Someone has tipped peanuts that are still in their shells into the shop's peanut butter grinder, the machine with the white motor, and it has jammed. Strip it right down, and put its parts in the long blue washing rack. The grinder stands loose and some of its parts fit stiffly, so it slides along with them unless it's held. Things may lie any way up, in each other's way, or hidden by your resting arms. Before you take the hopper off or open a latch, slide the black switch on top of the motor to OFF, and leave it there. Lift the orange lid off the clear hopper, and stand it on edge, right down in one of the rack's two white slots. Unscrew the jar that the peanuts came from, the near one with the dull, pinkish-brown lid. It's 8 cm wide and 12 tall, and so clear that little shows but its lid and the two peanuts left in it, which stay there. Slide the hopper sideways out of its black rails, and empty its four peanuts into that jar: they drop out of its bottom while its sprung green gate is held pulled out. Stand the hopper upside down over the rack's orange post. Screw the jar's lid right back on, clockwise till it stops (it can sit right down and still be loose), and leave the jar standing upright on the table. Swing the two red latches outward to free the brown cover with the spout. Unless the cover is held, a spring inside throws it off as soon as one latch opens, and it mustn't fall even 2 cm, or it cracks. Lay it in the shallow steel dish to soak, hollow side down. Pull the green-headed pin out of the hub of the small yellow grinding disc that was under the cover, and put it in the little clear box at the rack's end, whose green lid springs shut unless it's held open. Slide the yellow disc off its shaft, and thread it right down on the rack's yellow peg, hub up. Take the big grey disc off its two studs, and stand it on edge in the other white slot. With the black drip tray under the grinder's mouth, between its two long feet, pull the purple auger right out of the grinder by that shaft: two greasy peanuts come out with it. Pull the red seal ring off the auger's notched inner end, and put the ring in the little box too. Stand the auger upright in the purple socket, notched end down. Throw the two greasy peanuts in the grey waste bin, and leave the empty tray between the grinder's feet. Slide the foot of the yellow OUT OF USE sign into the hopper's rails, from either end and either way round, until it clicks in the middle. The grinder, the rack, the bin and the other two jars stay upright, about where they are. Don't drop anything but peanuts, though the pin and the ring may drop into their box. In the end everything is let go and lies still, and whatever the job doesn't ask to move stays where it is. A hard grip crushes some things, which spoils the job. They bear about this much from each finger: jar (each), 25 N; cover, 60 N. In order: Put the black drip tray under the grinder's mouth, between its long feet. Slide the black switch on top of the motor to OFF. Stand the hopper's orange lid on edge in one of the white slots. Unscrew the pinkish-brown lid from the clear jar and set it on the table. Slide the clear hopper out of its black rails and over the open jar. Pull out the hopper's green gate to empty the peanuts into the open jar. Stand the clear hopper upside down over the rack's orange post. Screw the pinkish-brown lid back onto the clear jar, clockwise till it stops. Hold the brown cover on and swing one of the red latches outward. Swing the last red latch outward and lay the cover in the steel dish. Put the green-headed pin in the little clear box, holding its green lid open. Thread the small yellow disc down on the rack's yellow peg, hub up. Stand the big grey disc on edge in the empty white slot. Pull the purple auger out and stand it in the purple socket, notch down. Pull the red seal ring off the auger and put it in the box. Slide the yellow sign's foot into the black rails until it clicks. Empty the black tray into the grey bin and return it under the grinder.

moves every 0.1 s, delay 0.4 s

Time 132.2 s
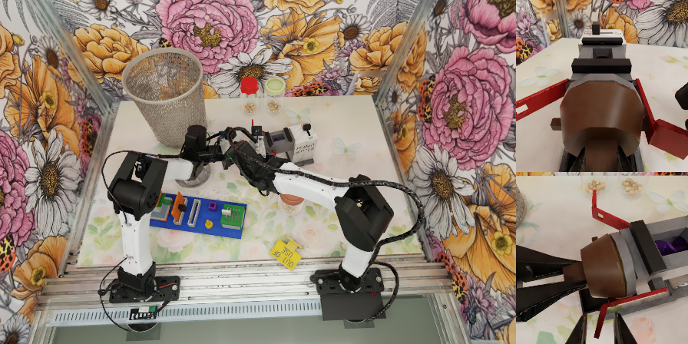C559 R499702380498564577600503500023 L493708394594522527528501404022

R501509499495489500500
R504507492496479499500
R504503486497470499500
R504498484498465499500
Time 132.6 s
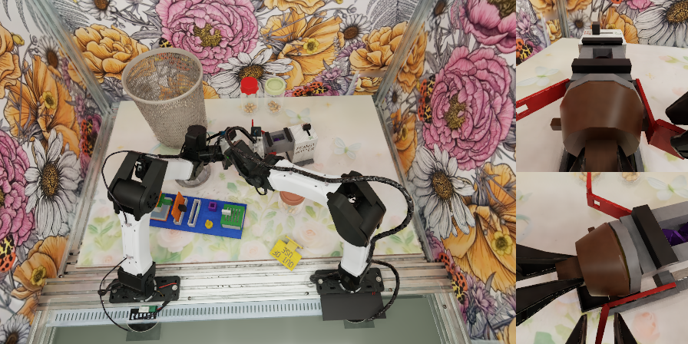C559 R499706381501568573600503496023 L493708394594522527528501404022

R508499484498463497500
R513503485498463496500
R513504485498462496500
R507503484498459498500
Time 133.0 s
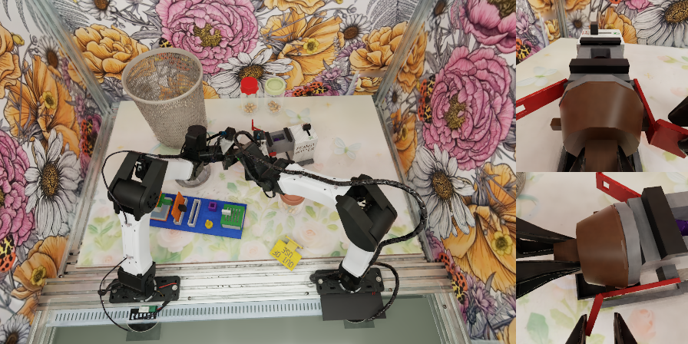C559 R501708378488571570599503514023 L494708393594522527527501404022

R504501484499456499500
R505501485500455500500
R507503484500454500500
R508504484499455500500
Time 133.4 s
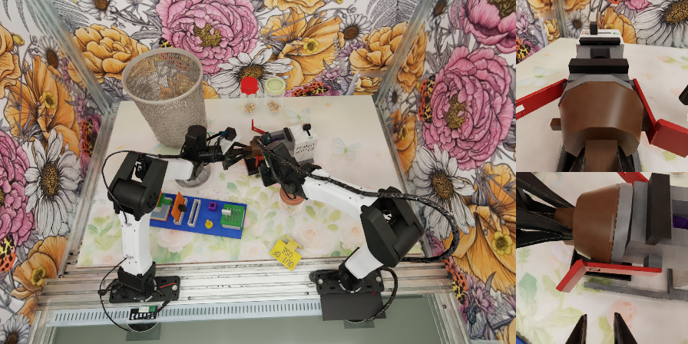C559 R510709374471573561591501542023 L494709393594522526527501404022

R509504484498456500500
R507503488497463501500
R505501493496469502500
R502494492495480503500
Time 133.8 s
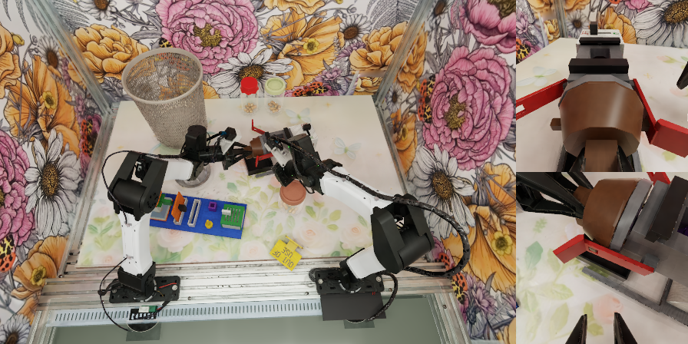C559 R517708373453574549572499570023 L494709393594522526527501404022

R501488490493489503500
R498478485490498502521
R498470483488504501521
R489470473483516499511
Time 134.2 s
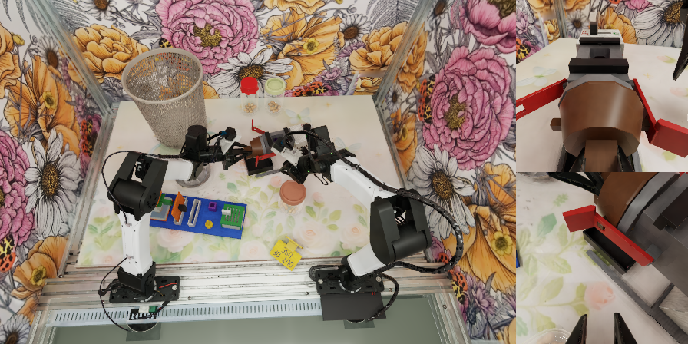C559 R524709374443576532548499588023 L494709393594522526527501404022

R481475464479525496500
R472487456478531493500
R472496457479536491500
R476503463484541489500
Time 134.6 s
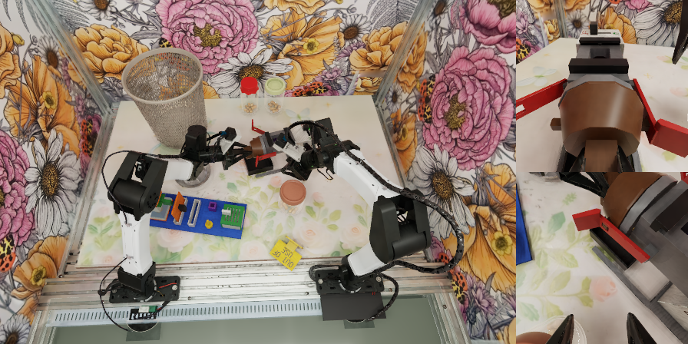C559 R524703372444578529549503587044 L494709393594522526527501404022

R478506468490543488500
R478508474497545489500
R478513478502545489500
R478517482508545491500
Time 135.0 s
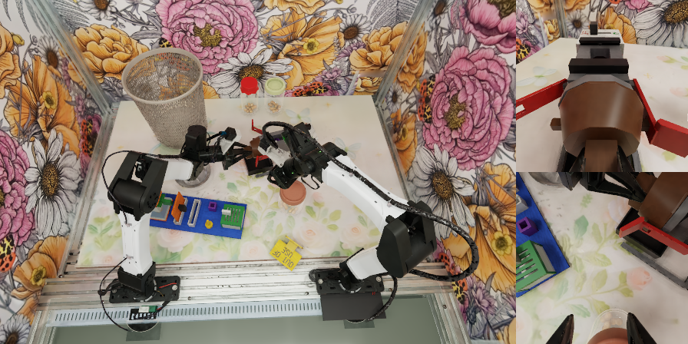C559 R512697357457586528568509573044 L494709393594522526527501404022

R477517484514544492500
R476516486520542496500
R474515488524540498500
R475515490526535502500
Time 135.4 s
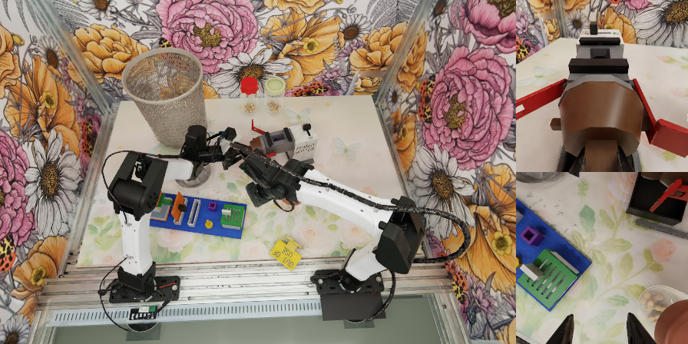C559 R500699345478590538589502546044 L494709393594522526527501404022

R475514493528530504500
R480513497526524505500
R481513499524520505500
R486512503520515504500
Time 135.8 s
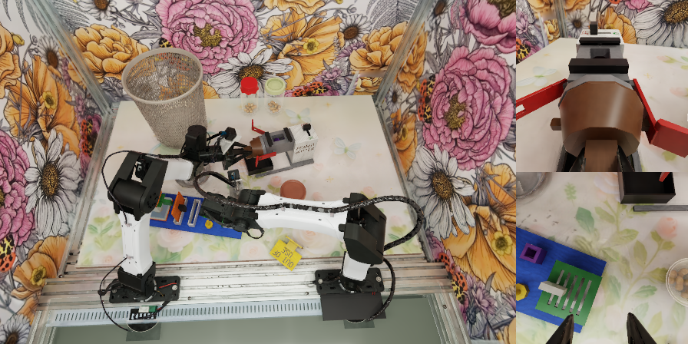C559 R486707335500580560599492510044 L494709393594522526527501404022

R488513505517511502500
R494513507512508499500
R497513509508505497500
R501509508505503496500
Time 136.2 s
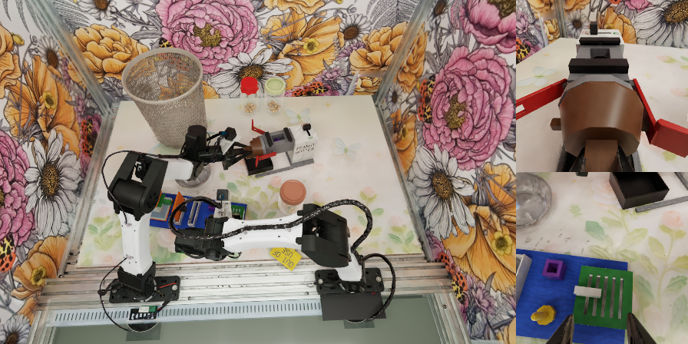C559 R477712333506567574600500492044 L494709393594522526527501404022

R503505506504502495500
R504504504503501495500
R504505504502501494500
R504505504501501494500
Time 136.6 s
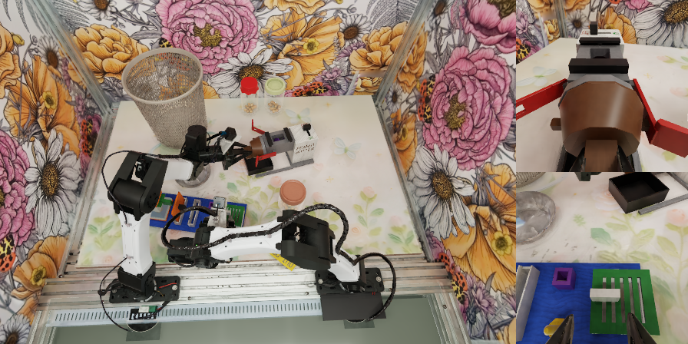C559 R473716334508559580599506485044 L494709393594522526527501404022

R504506504501501494500
R504505502501501494500
R505503501500500495500
R504500501500500497500
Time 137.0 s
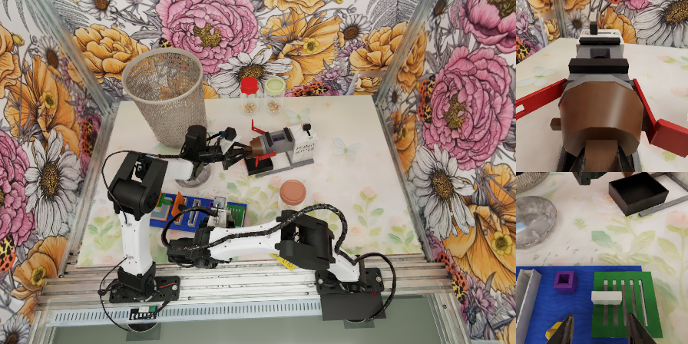C559 R473716334508558581599507485044 L494709393594522526527501404022

R502498500
hold
hold
hold
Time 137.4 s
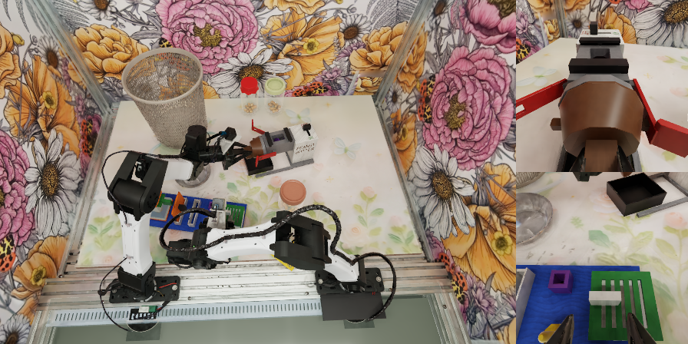C559 R473718334511557582599503484044 L494709393594522526527501404022

hold
R503493505499498499493
R506487509498497497493
R513478521497495496486
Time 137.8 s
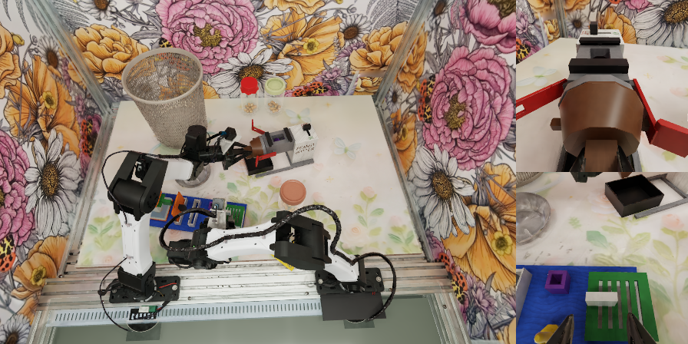C559 R474718334512556582599502484044 L494709393594522526527501404022

R518470530496493497486
R524464543495492499490
R524462552494490500500
R523466558494488501500
R521470559494486502500
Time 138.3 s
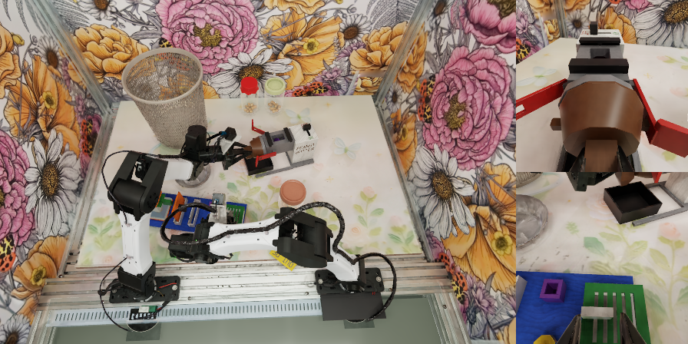C559 R477715339513557581599497486029 L494709393594522526527501404022

R516478556496484504500
R512483554498483506500
R508494546498484508500
R505501540499486510500
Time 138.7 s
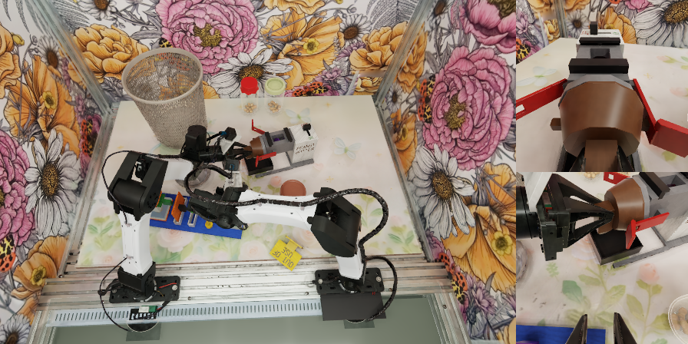C559 R490701360512560579599494489023 L494709393594522526527501404022

R500512525497490510500
R496518514495493509500
R491518505494496508500
R489521501493497507500
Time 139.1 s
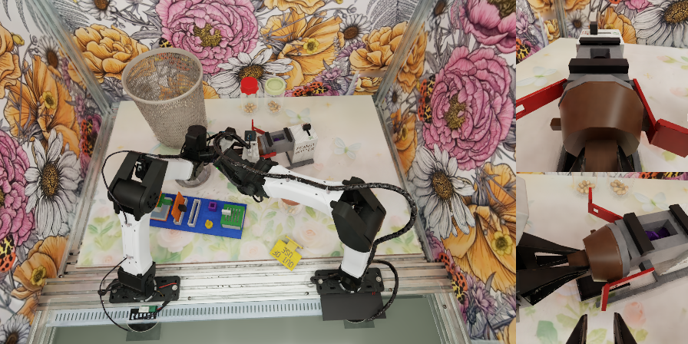C559 R499699376507563578600495495023 L494709393594522526527501404022

R489522501493498505500
R490519502494499505500
R492512502496499505500
R491505502498499506500
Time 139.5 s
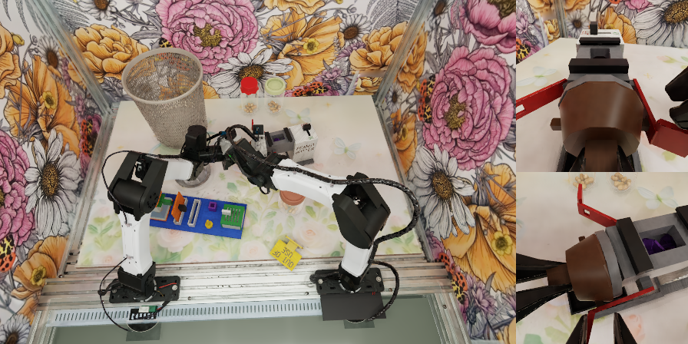C559 R502704381504567574600498497023 L494709393594522526527501404022

R491501502499499506500
R491500502499499506500
R491500502499499506500
R491500502499499506500
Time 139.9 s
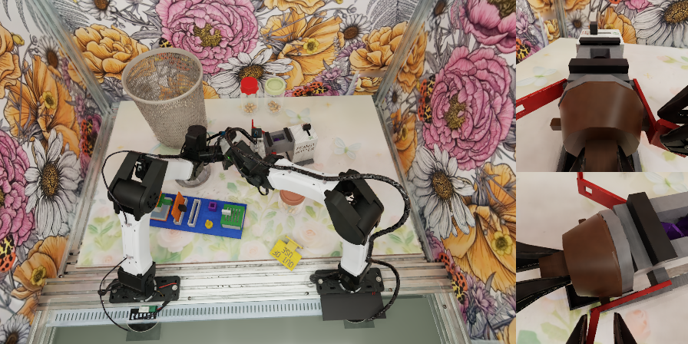C559 R501709381505571571600497497023 L494709393594522526527501404022

R492500502500499505500
R493500502500499504500
R495499502501499503500
R497498502
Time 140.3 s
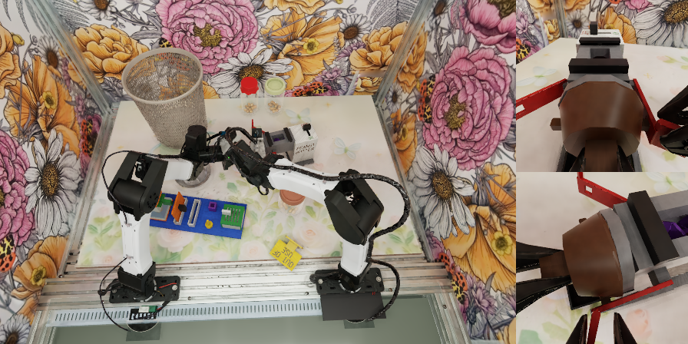C559 R501709381504571570600498497023 L494709393594522526527501404022

R498498502
hold
hold
hold
